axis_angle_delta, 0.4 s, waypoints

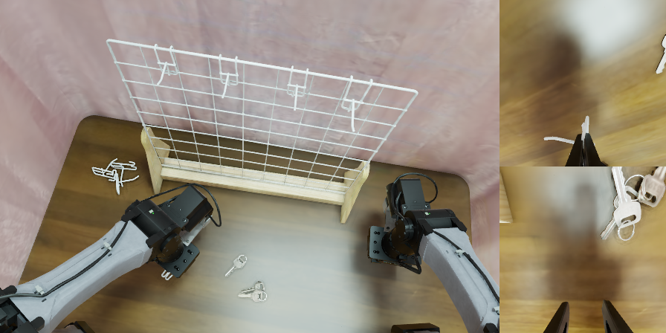R 198 -296 53, 3 0 -100, -16 -99 -1, 34. L 187 147 79, 0 1 -100, -61 -79 -1, 2. Camera 16 2 947, 40 -1 -92, -1 -100 1

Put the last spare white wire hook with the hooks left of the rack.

right position: -5.7 9.6 0.1; rotation: 0.03 0.10 -0.99 21.9; gripper: 3.1
left position: 6.7 14.3 0.2; rotation: 0.01 0.02 1.00 26.2; gripper: 0.0
